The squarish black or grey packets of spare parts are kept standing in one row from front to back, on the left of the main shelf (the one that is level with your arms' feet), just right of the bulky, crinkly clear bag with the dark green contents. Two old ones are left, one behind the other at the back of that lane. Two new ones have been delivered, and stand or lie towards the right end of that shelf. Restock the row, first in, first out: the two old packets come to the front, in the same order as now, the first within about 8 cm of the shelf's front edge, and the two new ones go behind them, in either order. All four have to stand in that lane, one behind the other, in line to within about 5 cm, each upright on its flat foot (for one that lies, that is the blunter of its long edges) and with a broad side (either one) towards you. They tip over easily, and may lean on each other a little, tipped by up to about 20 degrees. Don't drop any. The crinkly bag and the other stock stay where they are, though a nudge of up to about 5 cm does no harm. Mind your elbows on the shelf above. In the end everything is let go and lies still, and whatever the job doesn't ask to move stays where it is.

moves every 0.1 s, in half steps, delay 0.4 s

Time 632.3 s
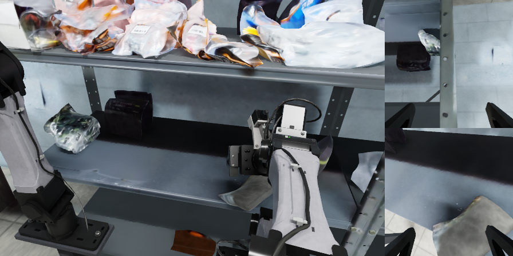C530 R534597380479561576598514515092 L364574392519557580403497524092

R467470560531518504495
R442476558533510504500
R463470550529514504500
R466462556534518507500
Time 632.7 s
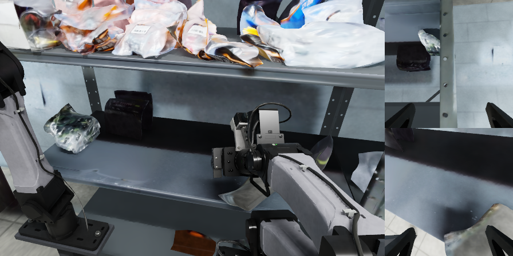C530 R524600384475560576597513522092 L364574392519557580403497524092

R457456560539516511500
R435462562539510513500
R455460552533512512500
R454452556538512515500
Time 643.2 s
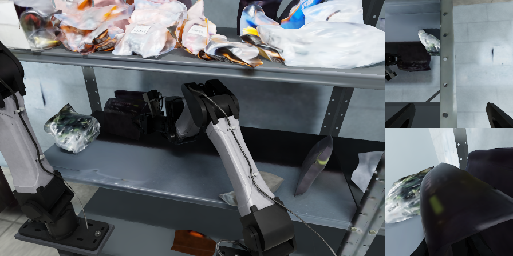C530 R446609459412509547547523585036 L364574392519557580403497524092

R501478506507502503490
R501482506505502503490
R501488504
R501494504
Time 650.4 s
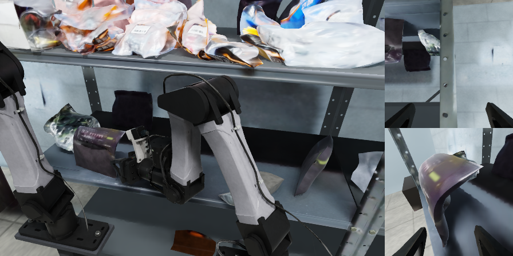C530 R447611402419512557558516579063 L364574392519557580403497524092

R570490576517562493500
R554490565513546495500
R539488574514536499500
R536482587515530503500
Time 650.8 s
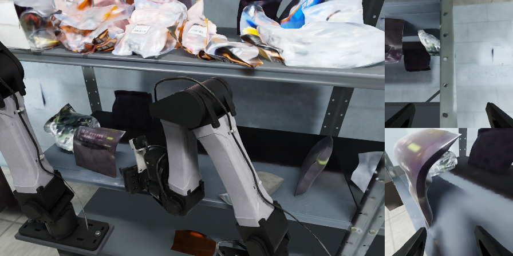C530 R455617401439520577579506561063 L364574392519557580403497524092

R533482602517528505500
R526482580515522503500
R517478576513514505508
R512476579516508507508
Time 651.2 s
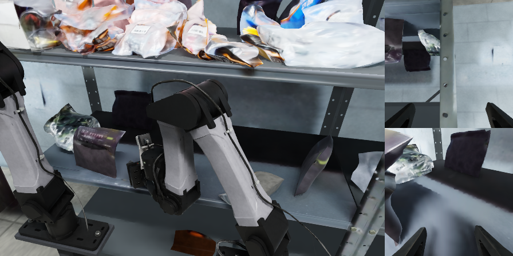C530 R460617409456517588590501544064 L364574392519557580403497524092

R508476592516506509500
R509482574513504505500
R504482569511494506500
R500482571511486506500
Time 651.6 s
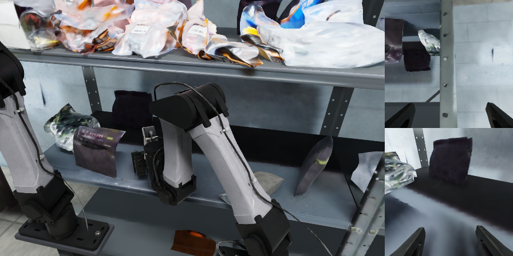C530 R463616422466511593594501534069 L364574392519557580403497524092

R501484587512482508500
R502490571507484505500
R499496566505474505507
R493500567501464506507
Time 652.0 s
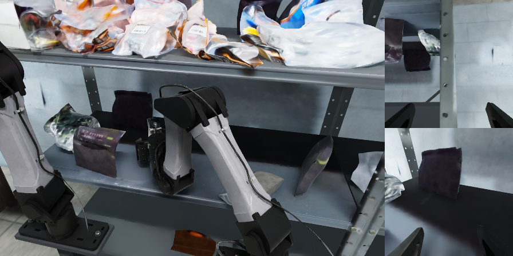C530 R465613435469504595595503531071 L364574392519557580403497524092

R493506569499460504500
R502510571495454505500
R499514566491444506500
R493516555487436507507
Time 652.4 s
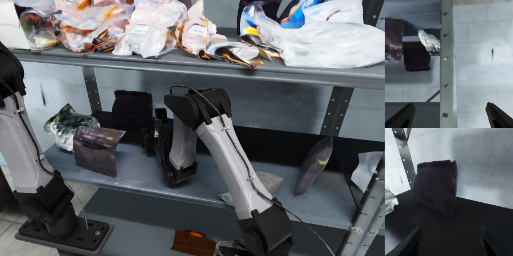C530 R466610448463496593593505537076 L364574392519557580403497524092

R493520546485432505507
R492524532482430504505
R490528522480432502500
R489532506480446500500
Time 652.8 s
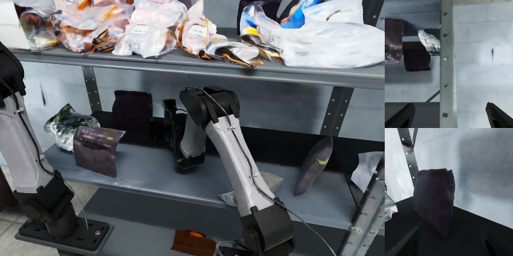C530 R469608461447492585584508553079 L364574392519557580403497524092

R492532500479450498500
R496532499481454498500
R501528506483458497500
R509528504483468497500
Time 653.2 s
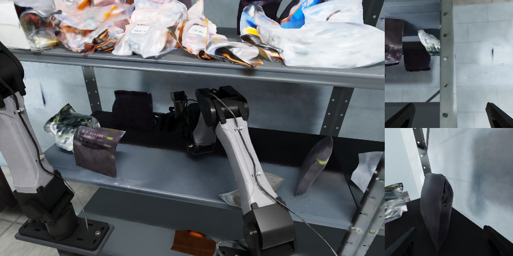C530 R470606470428491569568510572085 L364574392519557580403497524092

R511528504481470498500
R511528502481468498500
R509526506481466498500
R513528505481468498500
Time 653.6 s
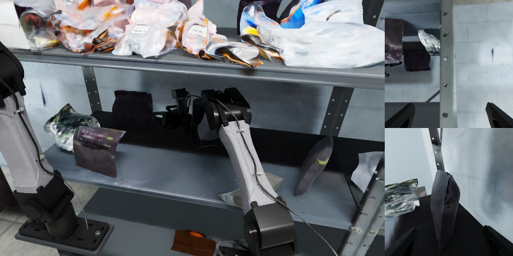C530 R469607472415493552551512585085 L364574392519557580403497524092

R515528501481476498500
R513530495481484498500
R509530494483490497500
R507526496485494499500
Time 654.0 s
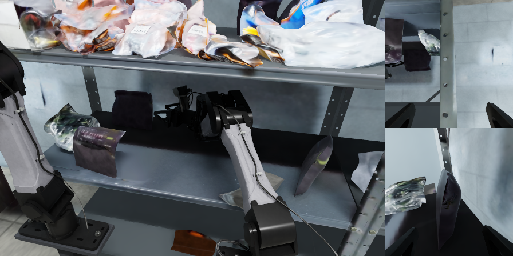C530 R469607474409494541540514591085 L364574392519557580403497524092

R510522500487496498500
R510522500489496498500
R511518502490498500500
R511512502494500499500
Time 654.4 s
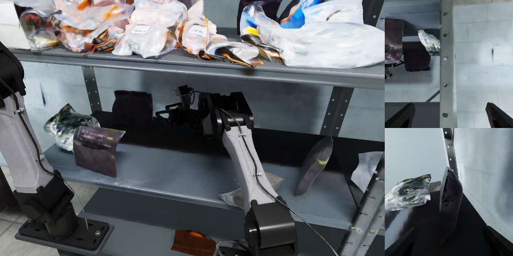C530 R470608474406496533532516593085 L364574392519557580403497524092

R507504503
hold
R498496500
R498496498
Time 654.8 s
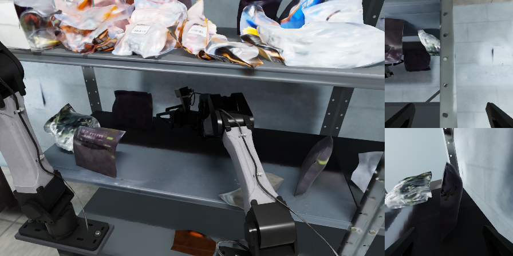C530 R470610474405497532531520593085 L364574392519557580403497524092

R498494498
R498494500
R498496500
R498496500
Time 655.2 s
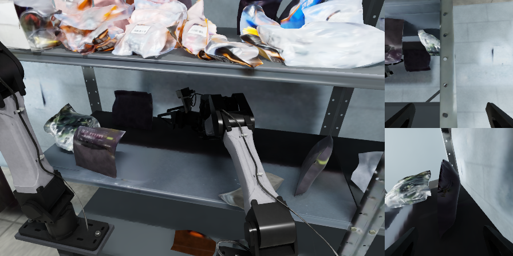C530 R471611474405498532531522593085 L364574392519557580403497524092

R498496500
R498496500
R498496498
R469500508500498498500
R442506514
R436512517499498496500
R419532512495498495500
R415544513491500494500
R432542518491504494500
R444538517491506494500
R455532519491508494500
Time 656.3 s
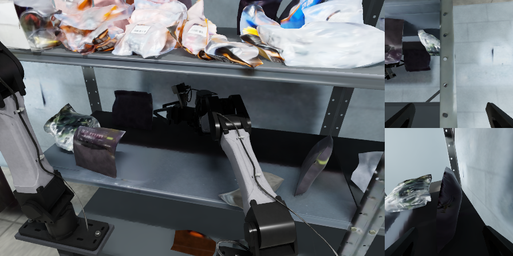C530 R465607477405497530528518594085 L364574392519557580403497524092

R471528516493508495500
R482528512493508495500
R491528506493506495500
R495526505495506497460
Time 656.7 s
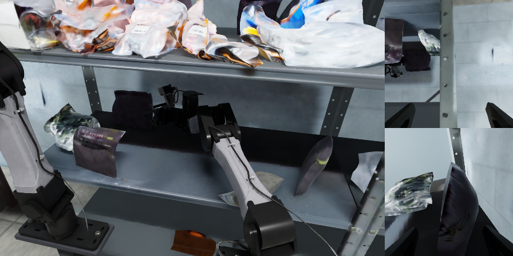C530 R454610478404498527526519595085 L364574392519557580403497524092

R495522503497504496460
R495520503500504498460
R494518499500502498460
R493516497498500498460
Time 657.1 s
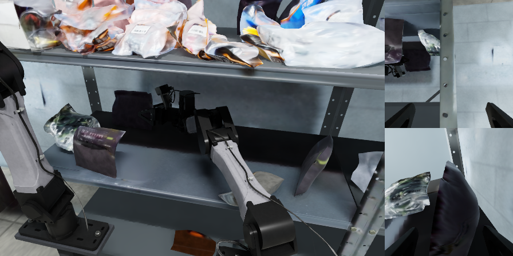C530 R452611480404500529528521594085 L364574392519557580403497524092

R493516497498500498462
R493516497498500498462
R495516497498500498462
R496516499
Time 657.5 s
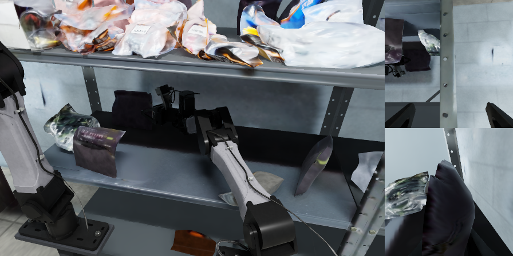C530 R452611480405500530530521593039 L364574392519557580403497524092

R496516499
R496500499
R496486499
R498470498
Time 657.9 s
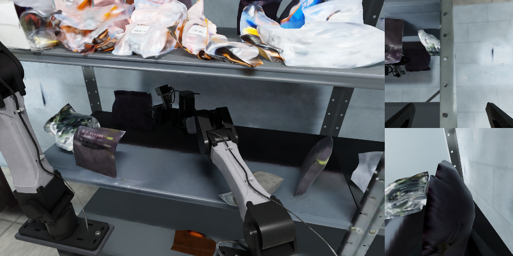C530 R452611480405500530529520593039 L364574392519557580403497524092

R496454499
R498456498
R498456498
R498458498
R498458498
R498456498
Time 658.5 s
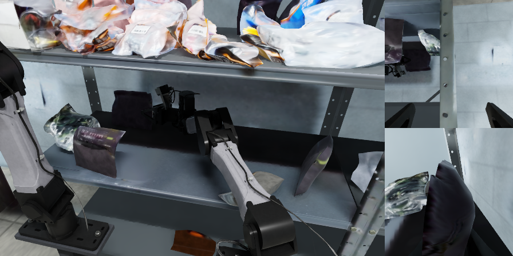C530 R451611480405500530529520593039 L364574392519557580403497524092

R498458498
R498458498
R498460498
R500462498
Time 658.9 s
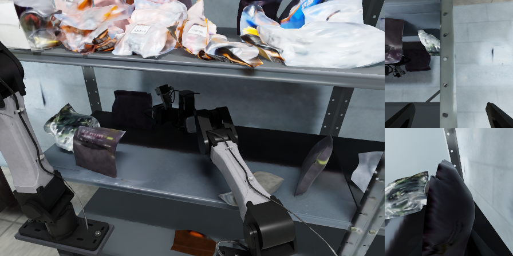C530 R451611480405501530530521593039 L364574392519557580403497524092

R500464498505498503490
R502466498507498503490
R502466498507498505490
R502468498509498504490
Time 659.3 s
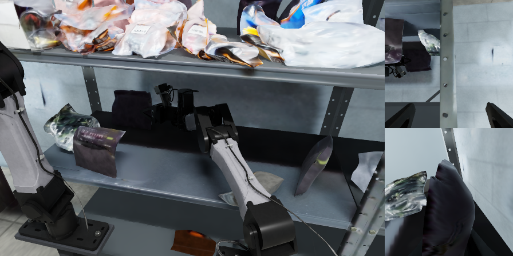C530 R451611481405504532532523592039 L364574392519557580403497524092

R502468498509498504490
R502470498509498504490
R502470500509498504490
R500470500509498504490
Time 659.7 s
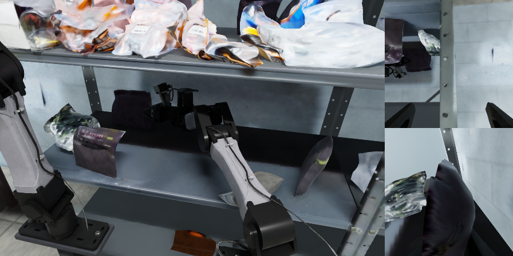C530 R451611481405505532532524591039 L364574392519557580403497524092

R500470500509498504490
R500472502511498504490
R503472504511500504490
R503474505511500502490
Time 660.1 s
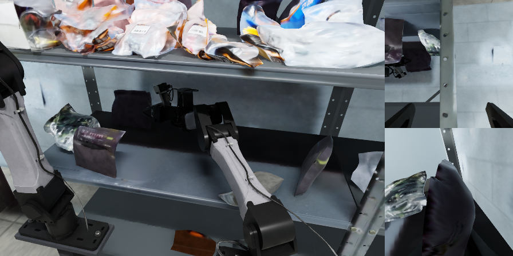C530 R451611480405505532532525591039 L364574392519557580403497524092

R503478505509502502490
R503480505506502501490
R503482505506502501490
R503486505
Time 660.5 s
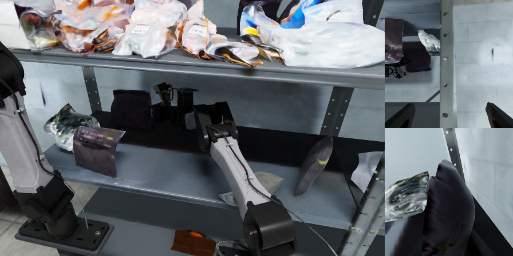C530 R451610480405504531530524592039 L364574392519557580403497524092

R503488505
R503492505
R503494505
R503498504
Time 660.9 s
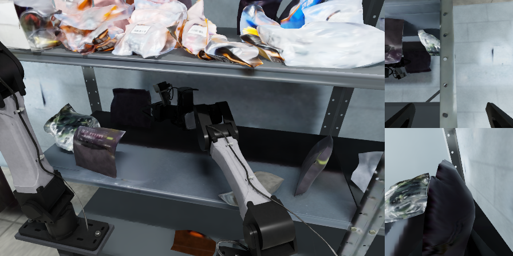C530 R451608480405503530530523593039 L364574392519557580403497524092

hold
R502504502
R502506502
R500506502
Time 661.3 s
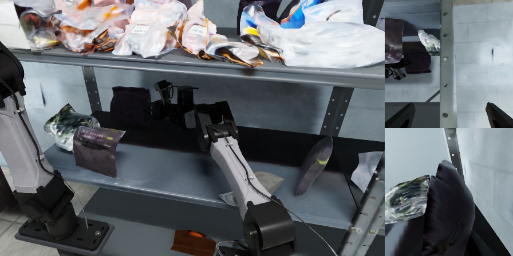C530 R450607480405502530530522593039 L364574392519557580403497524092

R500506502
R500506502
R500506502
R500506502
R500506502
R503506475
R504506448
R500504420498500502490
R492490410505498505490
R486486421509498506490
R477488417509496506490
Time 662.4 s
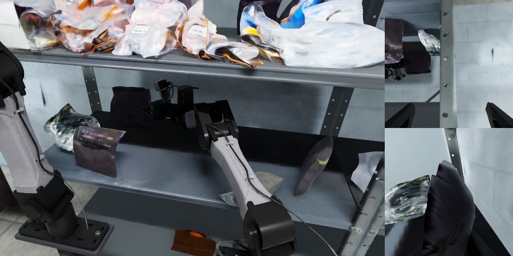C530 R451607479405503531531523592039 L364574392519557580403497524092

R474494413507496507490
R479502414501498506490
R478506413
R478510411
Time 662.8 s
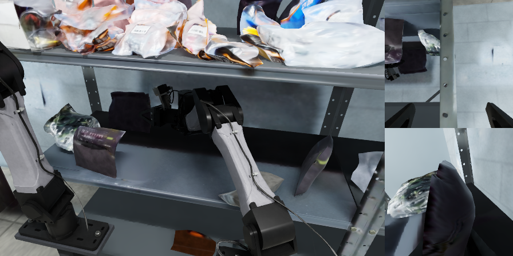C530 R452607468405504532531524592039 L364574392519557580403497524092

R481510416
R481512414
R482514418499500504490
R485516424
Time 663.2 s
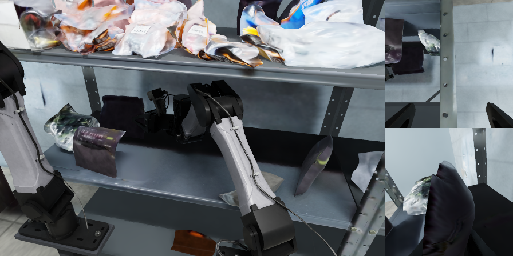C530 R448605453404502529529522593039 L364574392519557580403497524092

R487518435497500505490
R493520446497500505490
R495520456497502505490
R498520462495502505490
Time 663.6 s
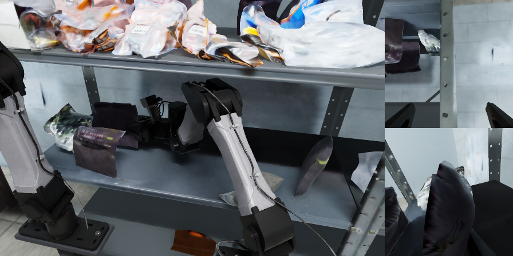C530 R445606441404501529528521594039 L364574392519557580403497524092

R499518465495502505490
R498520470495500505490
R499524474495500505490
R499530474495500505490
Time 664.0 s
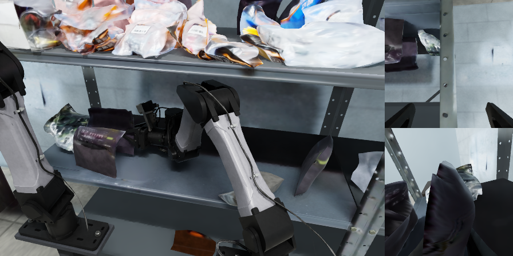C530 R443607434404501528528521594039 L364574392519557580403497524092

R501540473493500504490
R500548471490500502490
R501554475488500500490
R502558477485500499490
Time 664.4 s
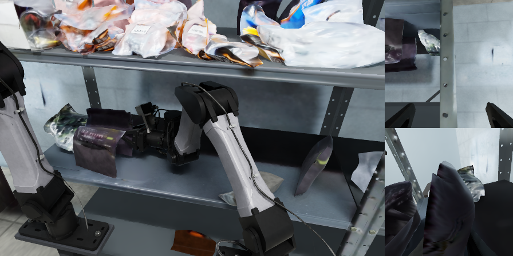C530 R442607432404498529528519594039 L364574392519557580403497524092

R504560479485500497490
R504564481485500497490
R504564481485500497490
R504564481485500497490
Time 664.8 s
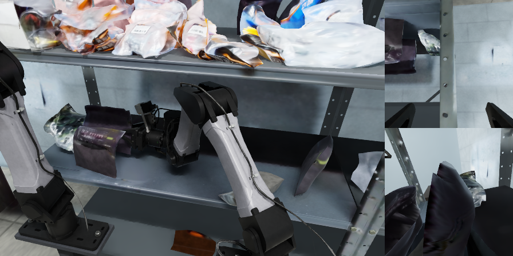C530 R442605431404494528527517595039 L364574392519557580403497524092

R503562483485500495490
R502554487485500495490
R501532494491500498490
R500510498
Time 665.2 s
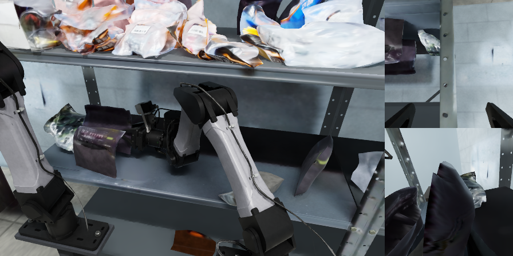C530 R442605430404493528527517595039 L364574392519557580403497524092

R500504500
R500504500
R500504500
R500504500
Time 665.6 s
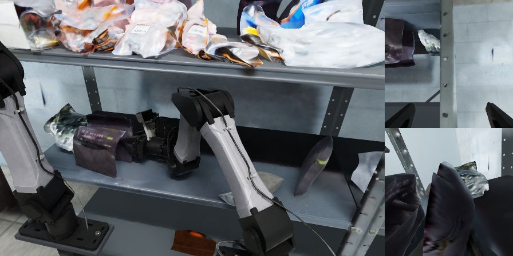C530 R442611428404497529527522594039 L364574392519557580403497524092

R500504500
R500504500
R500504500
R500504500
R500504500
R500504500
R500504500498500498529
R500504500498500498529
R500504500498500498525
R500508500
R500508500
R500508500
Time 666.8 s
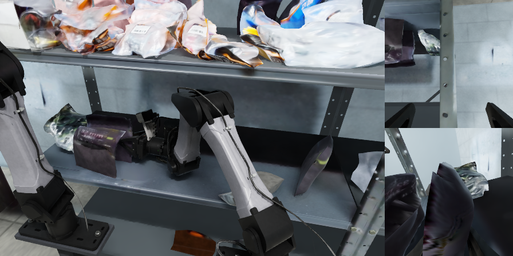C530 R443611428404496529527522594053 L364574392519557580403497524092

R500508500
R529504492498496498500
R556502487498494498500
R564498481500492498500
R582480492504496499500
R587460497510498500500
R564460495510498500500
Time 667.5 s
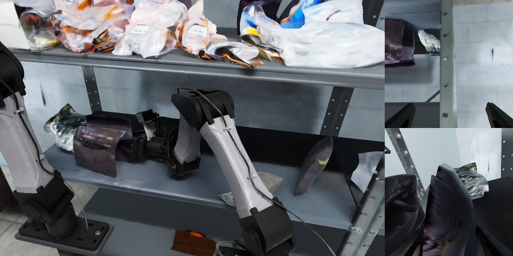C530 R443611428404496529527522594066 L364574392519557580403497524092

R551458522515510501500
R540458549521522502500
R535458550521524502500
R536460570525536501500
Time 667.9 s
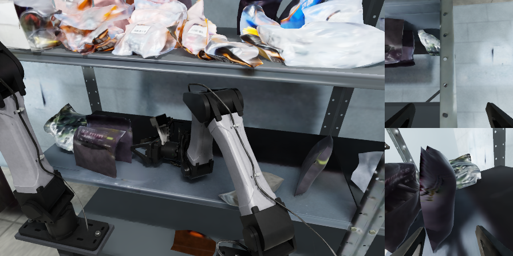C530 R456616427405501530529527592066 L364574392519557580403497524092

R540460588526546499500
R536462591528554496500
R538470586525560495500
R533480575523562491500
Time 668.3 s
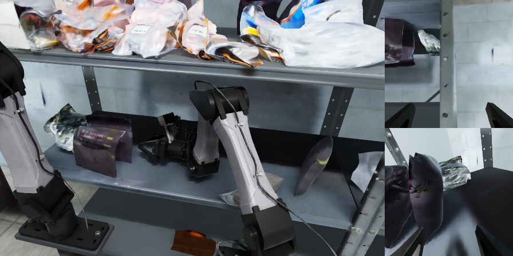C530 R460615430407501536535526590066 L364574392519557580403497524092

R529482565520562490500
R522484551520560488500
R521486545518560486500
R527488535516562487500
